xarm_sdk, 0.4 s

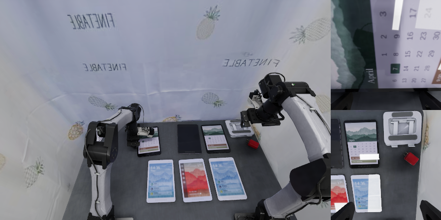R 329 -324 248, 22 0 -98, 0 -100 0, 91. L 415 242 15, 0 3 -100, -100 -8 0, 92. Camera -76 54 812, 67 0 -74, -3 -100 -3
right.set_servo_cartesian([328.6, -324.3, 247.5, 179.8, -12.8, -0.1])
right.set_gripper_position(842)
left.set_servo_cartesian([415.4, 241.5, 14.7, 179.9, 1.8, -85.5])
left.set_gripper_position(846)

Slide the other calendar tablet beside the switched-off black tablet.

right.set_gripper_position(850)
left.set_servo_cartesian([414.9, 237.6, 13.6, 179.7, 0.8, -86.0])
left.set_gripper_position(850)
